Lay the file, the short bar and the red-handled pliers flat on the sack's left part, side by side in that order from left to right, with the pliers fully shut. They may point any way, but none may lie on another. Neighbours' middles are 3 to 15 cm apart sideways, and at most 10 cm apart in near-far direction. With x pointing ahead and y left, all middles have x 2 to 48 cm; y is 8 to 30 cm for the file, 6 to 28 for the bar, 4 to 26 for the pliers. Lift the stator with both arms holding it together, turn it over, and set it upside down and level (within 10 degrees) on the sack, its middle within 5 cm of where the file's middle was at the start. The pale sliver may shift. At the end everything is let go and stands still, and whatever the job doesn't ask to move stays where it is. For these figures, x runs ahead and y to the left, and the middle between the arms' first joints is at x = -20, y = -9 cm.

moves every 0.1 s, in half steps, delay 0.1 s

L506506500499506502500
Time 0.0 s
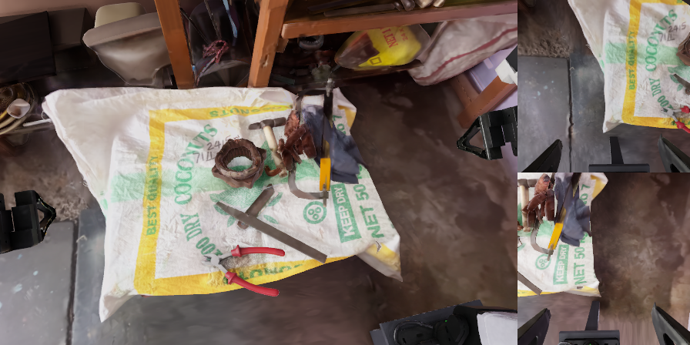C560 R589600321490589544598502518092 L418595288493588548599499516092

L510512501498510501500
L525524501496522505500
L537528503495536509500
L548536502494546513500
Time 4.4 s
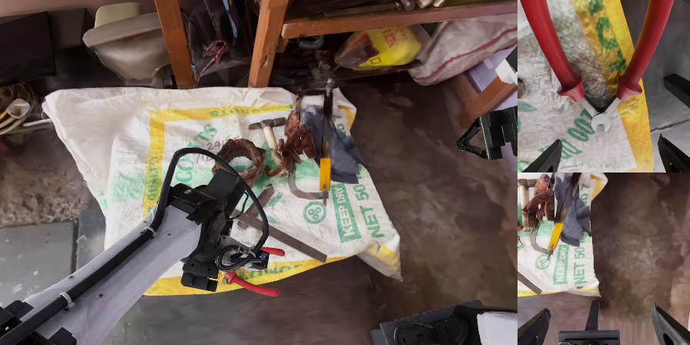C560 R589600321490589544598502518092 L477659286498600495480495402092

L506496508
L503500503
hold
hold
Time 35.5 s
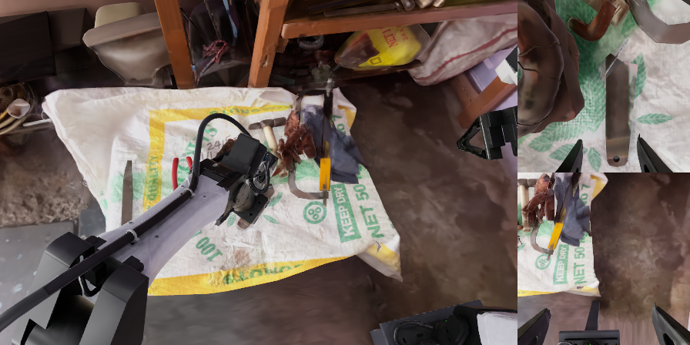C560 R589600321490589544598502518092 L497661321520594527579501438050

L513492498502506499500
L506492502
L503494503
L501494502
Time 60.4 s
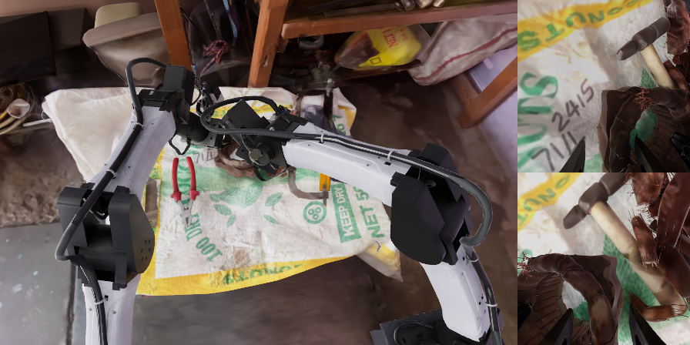C560 R498660357493584554588531463049 L478655363545584531587467464046

R499510504 L512526493
R499506502 L509524492
R499504502 L506524493
R499504502 L506524493
R499504502 L506524493
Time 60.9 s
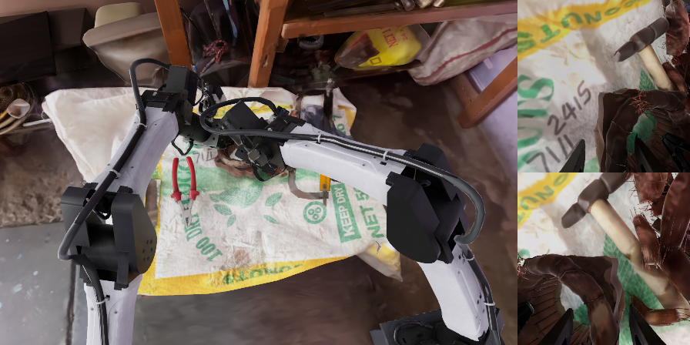C560 R498661357493584553588531463049 L479655364545584531587467463046

R499506502 L507522492
R498506499 L506516493
R498504499 L501508496
hold
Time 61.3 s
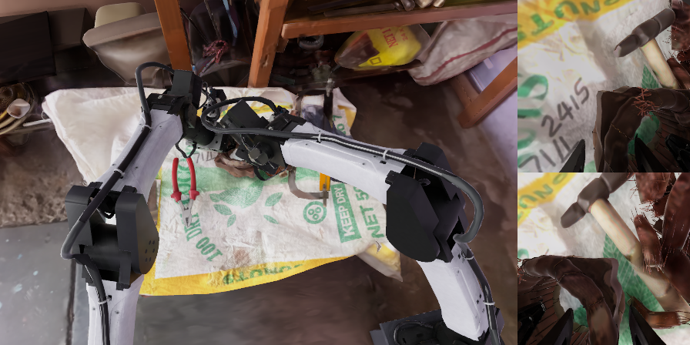C560 R498661357492585552588530464049 L480658362544585529587468464046

hold
hold
hold
R500500500500500500460 L499498502501498498460
R500500500500500500460 L500498500501498498460
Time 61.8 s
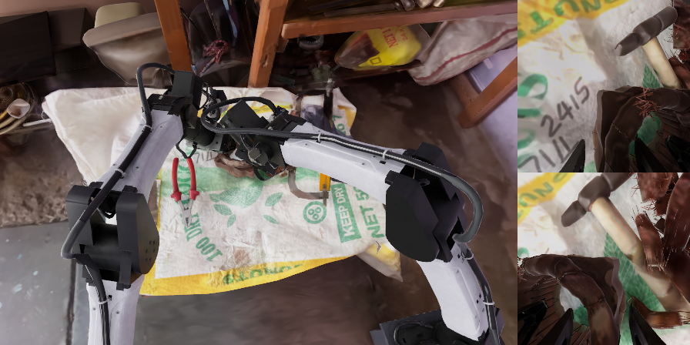C560 R497661357492585552588531464040 L481658362544585529587467464036

R503502497501498498468 L496500501502500501474
R502502494499494496470 L498500499502504501473
R502502494499494496470 L498498499502504501473
R502502494499494496470 L498498501
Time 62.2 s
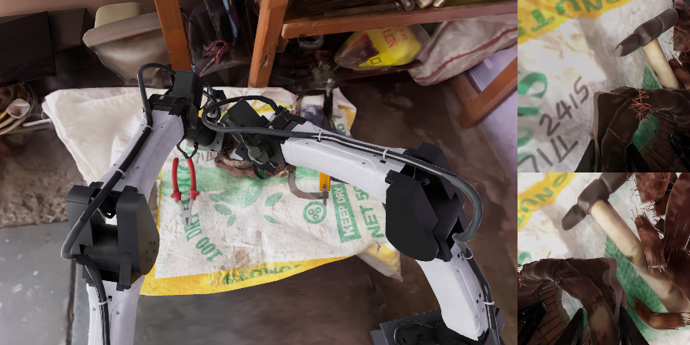C560 R497661358492585553587532462030 L481658362543585530588467466027

R502502494499494496490
R502502494499494496490
R501502496499494496490
R501502496499494496490
R503502497499494496490
R501502496499494496490
R502502494499494496490
R502502494499494496490
R496490499503498497490 L502490499504502499490
R489480503505500497490 L507480496507500498490
R490456505512500495490 L503458497512500495490
R491434503519500493471 L503436497519504493490
R491414503525500493473 L505414497524508490490
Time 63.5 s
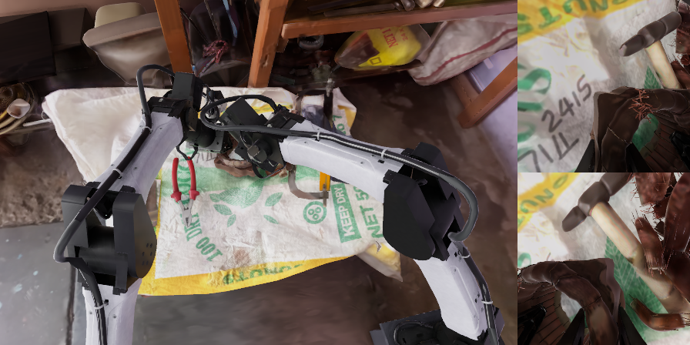C560 R497661358493585553587531462028 L480658362542585532589467469027

R489394503529502494473 L504394499528508490490
R488386507530502497473 L504386501528508490490
R486380512532502499490 L507376506530508490490
R485384516530504505490 L507376512530508490490
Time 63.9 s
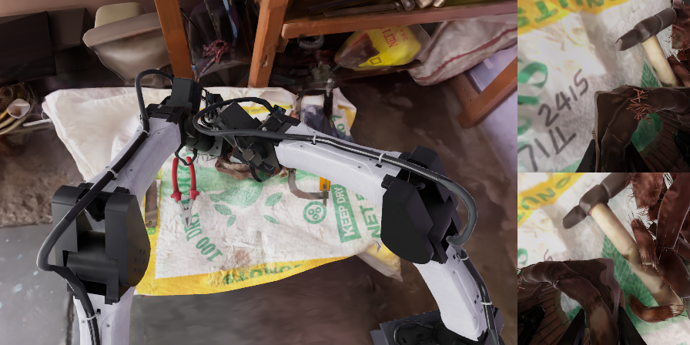C560 R498659356499584555590524465028 L480658359543584533589467468025

R484386518529506509490 L507376517528508490490
R484388520528506512490 L507376519528508490490
R485388521528508512490 L509376519531508488490
R485388521528508512490 L509376519531508488490
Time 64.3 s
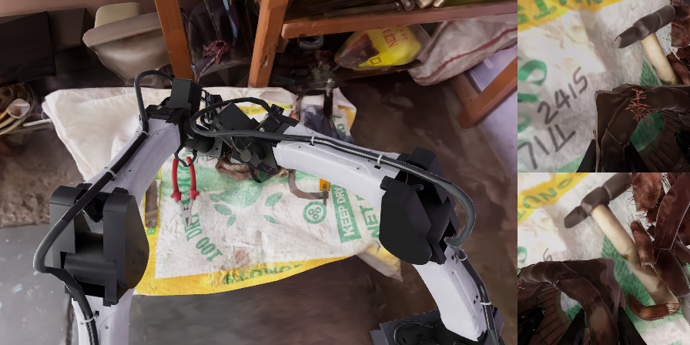C560 R498659356500583555591522466028 L480658359543584533589467468025

R484390520528508512490 L507378519528508490490
R483392522526506516490 L506378521528506490490
R483400522526506518490 L504384520528504492490
R486412519522506517490 L507396517524504490490
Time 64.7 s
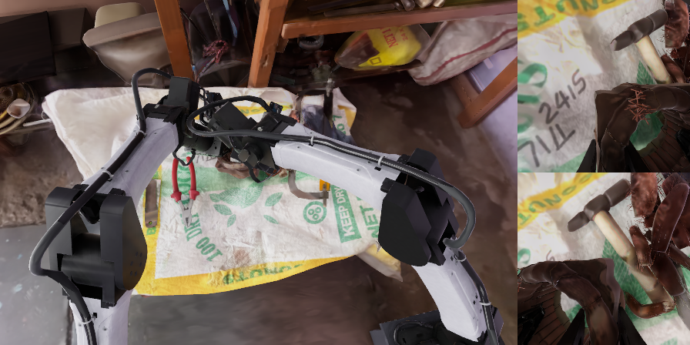C560 R497656356502581558592521467028 L480655359544583535588468465024

R494424513516506515490 L515410513520504489490
R499438510511506514490 L521426508514504488490
R500456508507504512490 L521446506510502488490
R498476506500504513490 L520466502504502487490
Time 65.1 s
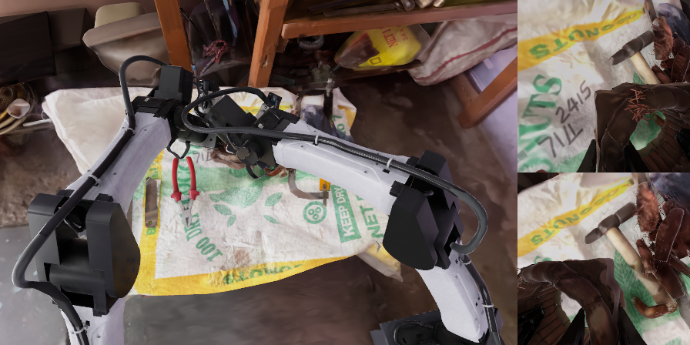C560 R496648358501576565592525469028 L478646361543580541588472462024

R498494501497504511490 L517484499499502489490
R492504498495502511490 L518496497497502489490
R491506495495502511490 L515496498497502489490
R491506495495502511490 L516498496497502491490
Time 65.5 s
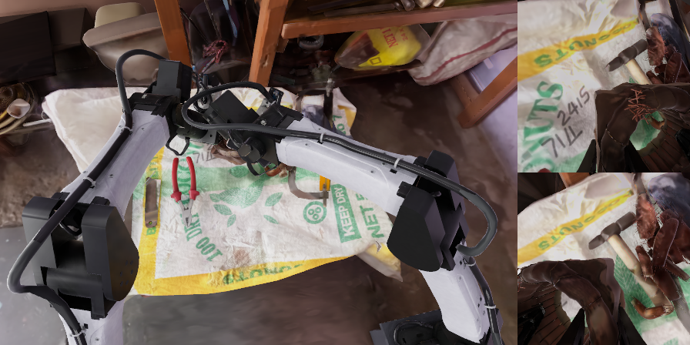C560 R497645359501575566591526469028 L479644362544579543588473461024

R491506495495502511490 L516498496497502491490
R491506495495502509490 L516498496497502491490
R493506496496502507490 L513498498497502491490
R495506496 L514500496497502491490
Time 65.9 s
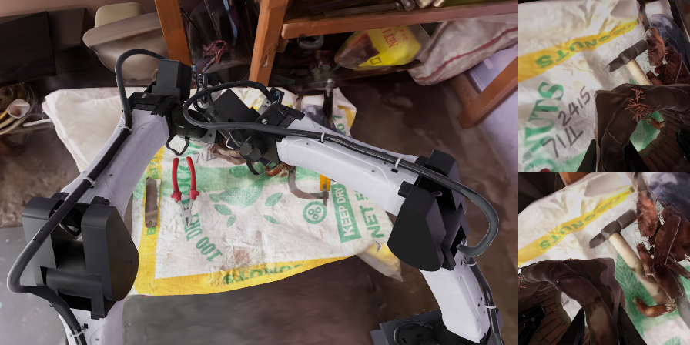C560 R496645359499576565591528468028 L479643362543579544588473461025

R496506499 L514500496495502490490
R498504499 L514500496495502490490
R498504499 L514500496495502488490
R500506500 L516502494495502488490
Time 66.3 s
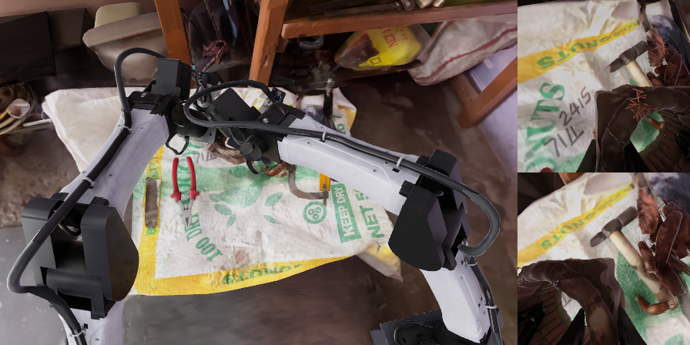C560 R496645358498576565589530467028 L478643362543579544588473461025

R502506501 L516504494495502490490
R501506502 L516504494495504490490
R502506501 L514504494497504491490
R502506501 L514504494497504491490
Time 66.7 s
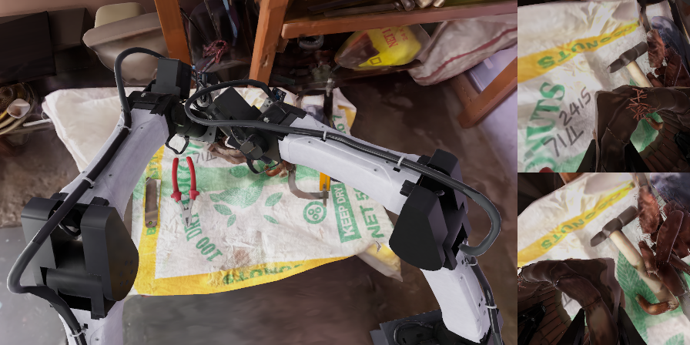C560 R496645358497577564589531467028 L478643362543579544588473462025

R504506495505498497490 L515504486501502490490
R506506487509494497490 L515502479505498489490
R512506466519486493490 L512504452512492489490
R514500439521478492490 L508498419515484492490
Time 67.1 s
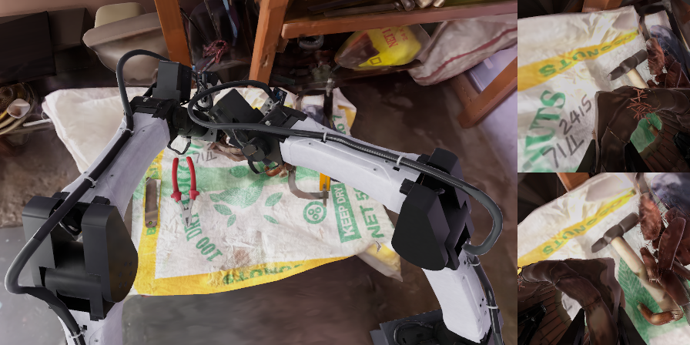C560 R497646360497573568590532469028 L479644364544575549588473462025

R514486425529474492490 L504482403523478494490
R516476425536472490490 L503470401529472494490
R519476429539472489490 L504472403531472495490
R521486429539472487490 L504484403529470494490
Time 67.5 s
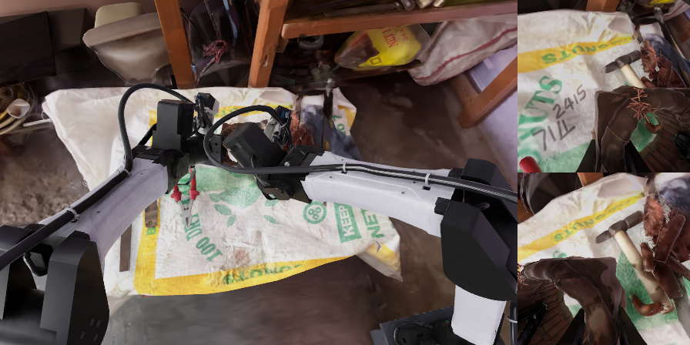C560 R498645351486561578592536488028 L480642352541564566591476467026

R521500431538472486490 L506498404529468494490
R521510431536472484490 L506512404526466495490
R524518434535470481490 L510522405526464495490
R525522438537470482490 L513528408528464496490
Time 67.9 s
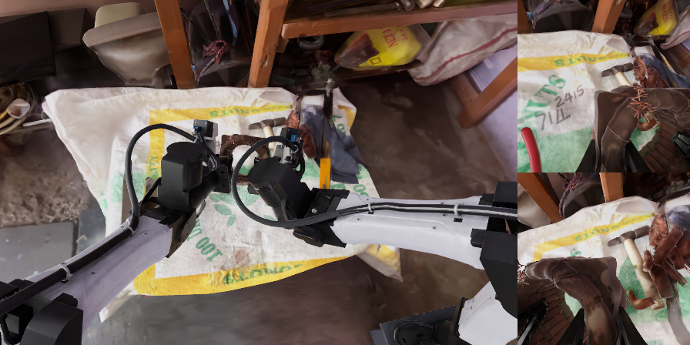C560 R500642341474542587593537510028 L482640340532546583595480474026

R526526441537470480490 L516532411531462495490
R526528441537470480490 L514536412530460497490
R524536447534472479490 L511546420525462495490
R521548452527474479490 L512558426518464495490
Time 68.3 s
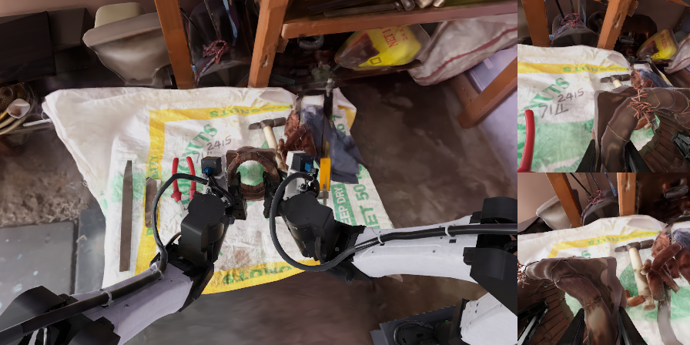C560 R505641333463522590591530530028 L487640329521525594597483483026

R508564461516478482490 L499572439509470498490
R493578467505480485490 L484582447501474504490
R484586470495482488490 L476586453493480508490
R482584470492482491490 L473580457492482512490
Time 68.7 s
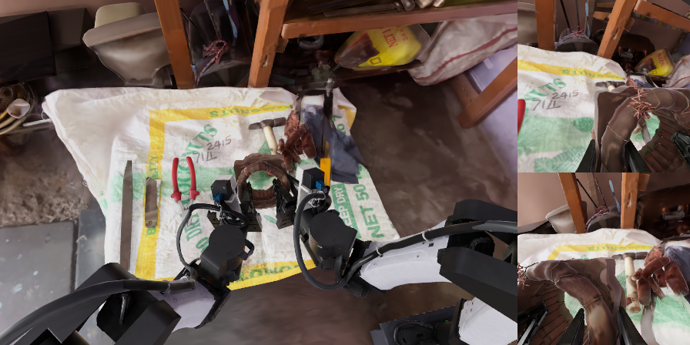C560 R509643330460513591591520537028 L492644324515514598596476488026

R483574472492484493490 L475568459493484515490
R483570472492484493490 L474564461493486517490
R483566472493486494490 L474560461493486517490
R484566470493486494490 L475558459495486517490
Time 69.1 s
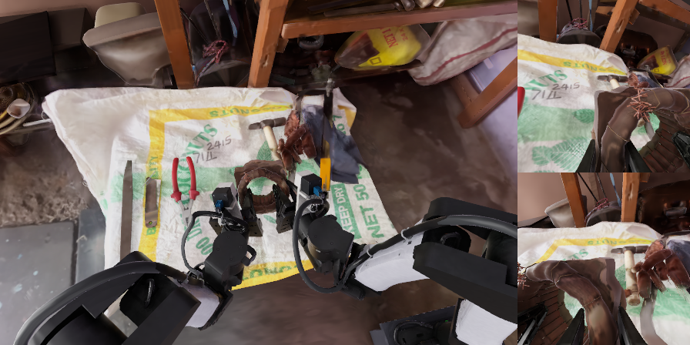C560 R509647329459513591591519538028 L492648323514514598596475489026

R484566470492486493490 L475558459495486517490
R486564471492486493490 L477556460493486517490
R486562471491486495490 L477554460494488519490
R486556471493486496490 L477548460494488519490
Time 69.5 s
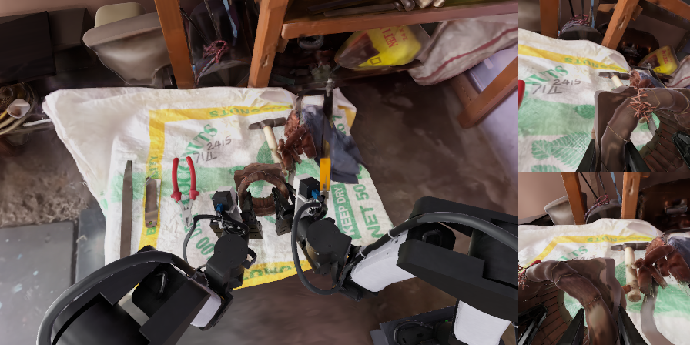C560 R509650329459513590591519538028 L491651323514514598596474490026

R486552471493486496490 L477544460494488519490
R486550471491486495490 L476540462494488521490
R486550471491486495490 L476540462494488519490
R486548471491486495490 L476540462494488519490
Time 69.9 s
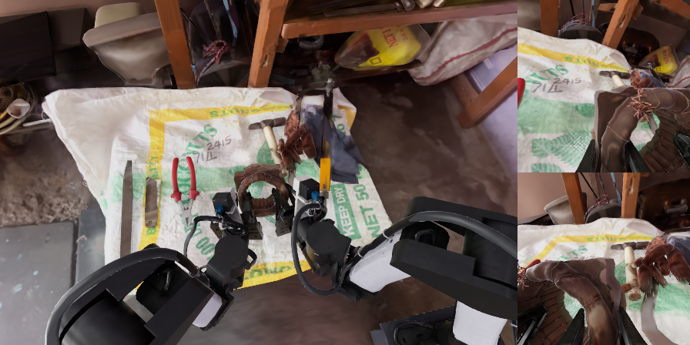C560 R509651329459512591591519538028 L491652323514514598596474490026

R486548471491486495490 L476540462494488519490
R486548471491486495490 L476540462494488519490
R486548471491486495490 L476540462494488519490
R485548473491486495490 L476540462494488519490
R485548473491486495490 L476540462494488519490
R492548472491486495490 L470540462494488519490
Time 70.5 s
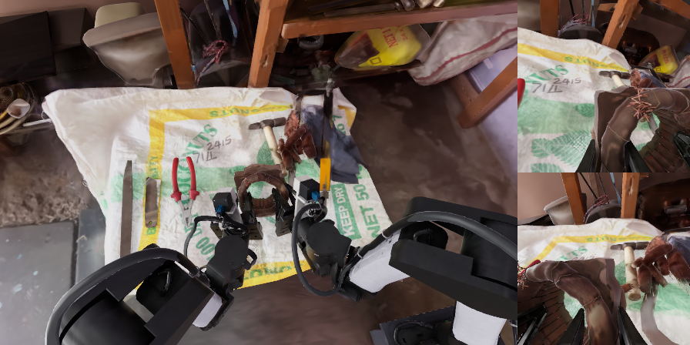C560 R509651329460512591591519538028 L491652323514514598596474490026

R498548472491486495490 L463542462494488519490
R498548472491486495490 L463542462494488519490
R495548474490484493490 L463542462492488519490
R495548475490484493490 L463542464492488519490
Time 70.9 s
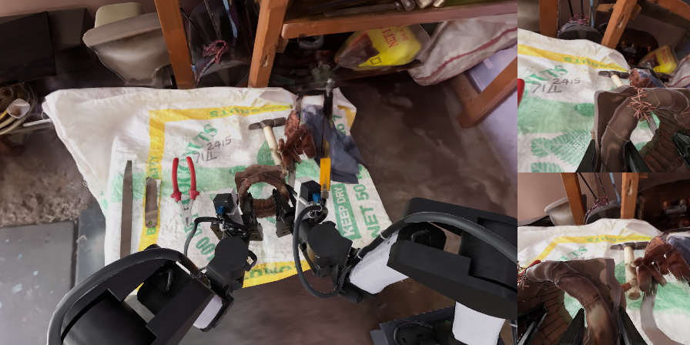C560 R509651329460511591591519538028 L492652322514513598596475490026

R495548475490484493490 L463542464492488519490
R495548475490484493490 L463542464492488519490
R495548475490484493490 L463542464492488519490
R496546480490486493490 L463542470492486519490
R496546484490490493490 L465540477491488516490
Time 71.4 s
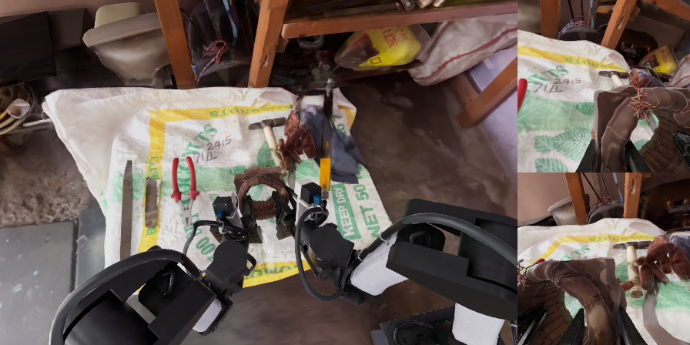C560 R509651327457511590589520540028 L491652321514512598596476489026

R498544487490492493490 L467540478491488516490
R499542489490494491490 L468540480490488514490
R501540490490494491490 L470540483490488514490
R500538492492494491490 L470540483490488512490
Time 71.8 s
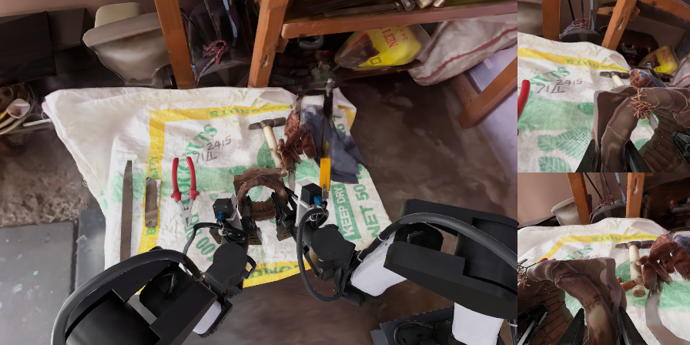C560 R508651327456510589588521542028 L491651320513512598597477490026

R502538492492496491490 L472538483490490512490
R502536492492496491490 L473540486490490512490
R502536492492496491490 L473540486488490511490
R502536492492498491490 L473540486489490509490
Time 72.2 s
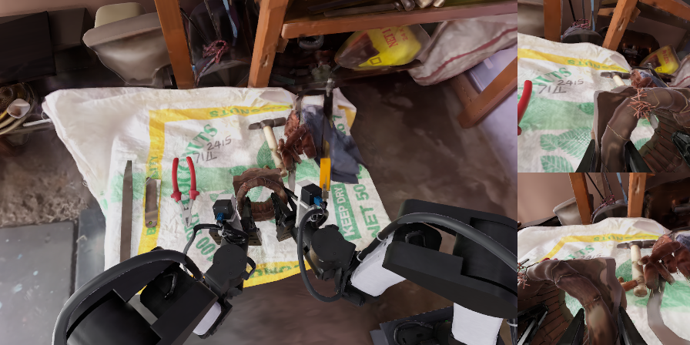C560 R508651326455510589588522542028 L491651320513511599597478490026

R503536490493498489509 L476538482489490509509
R504534487493498489500 L479536479488490511500
R507534477493498488500 L486532471490492512500
R507532469497498480500 L492532464489492517500
R510532461499498477500 L498530458490492520500
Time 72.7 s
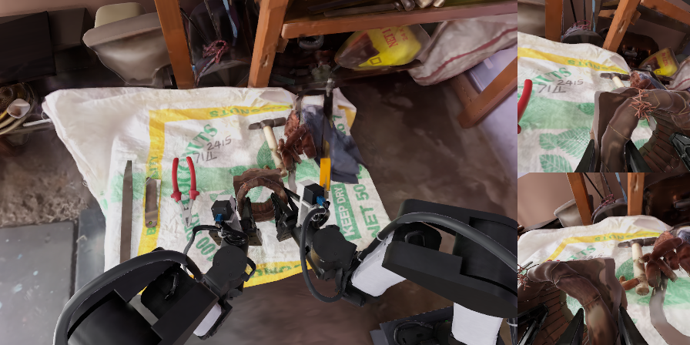C560 R508651326454510588587527542029 L491651319512510599597476491027

R511530455500498473500 L504528453490494520500
R512532452502500471514 L506530452490496518514
R513532450503500470500 L506532452490498518500
R514534452506500464496 L499538454489498522496
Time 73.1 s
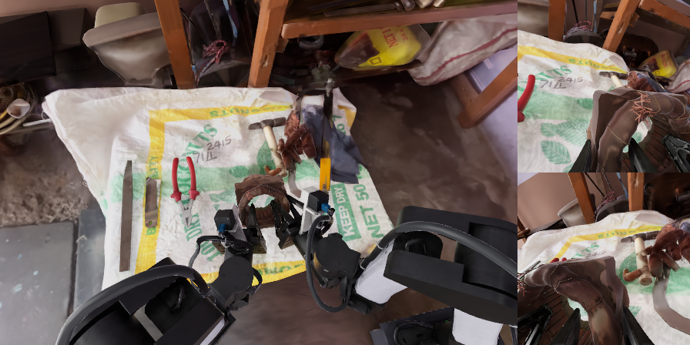C560 R508651321452510587585533542040 L493650314511510599596473492037

R515532457510500461488 L488546455488496528489
R508524461511498462495 L487548459489496530494
R508526459511498462500 L493546460488498528500
R508526465511498462505 L494544465488498526504
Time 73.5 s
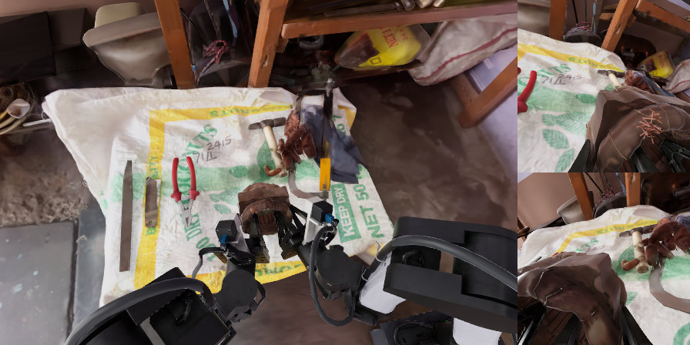C560 R510653317453511588585533541034 L494650309510509599596473493035

R509524469511498462505 L495542469489498524500
R512522474511500462509 L493538473490500526510
R514518481513502462507 L490534478490498526507
R518512480513500462500 L485532473491500529500
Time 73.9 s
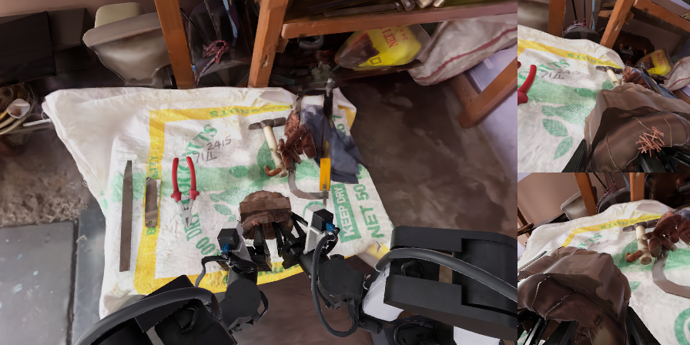C560 R509654312451513586584534543044 L495651306512510599596472492045

R525506480515500463500 L480528469491500529500
R529502473515498465500 L478524462491502529500
R533498474514500467500 L477518464494502527500
R535496481517502465500 L479518466495502530500
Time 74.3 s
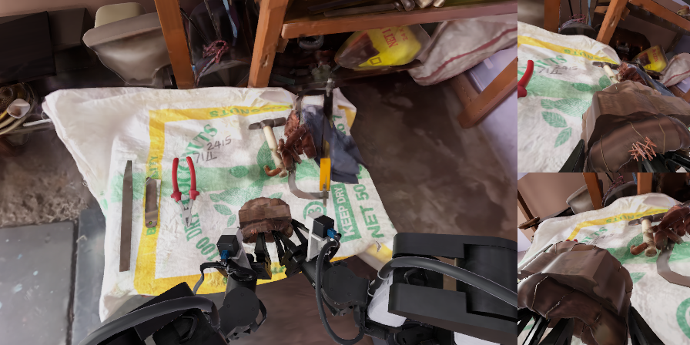C560 R509655307446515583582534547047 L496651302516512598595471488047

R533494487519504466500 L475520472495500530500
R534494491521506465500 L475520474495498530500
R533492493521506465500 L472522475497496532500
R535492494521506465500 L472520475497496532500
